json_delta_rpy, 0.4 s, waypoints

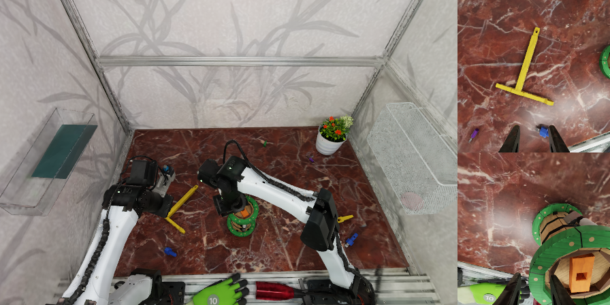R 223 51 134, 0 1 -100, 34 -94 -1, 30. L 233 263 182, 39 -15 -91, -35 -94 0, 29. Camera -124 66 885, 63 -1 -78, -1 -100 1

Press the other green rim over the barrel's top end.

{"right": {"position": {"x": 6.4, "y": -14.0, "z": 19.0}, "rotation": {"roll": 0.1, "pitch": -0.3, "yaw": 0.0}, "grip": 0.77}, "left": {"position": {"x": -0.2, "y": 0.2, "z": 0.1}}}
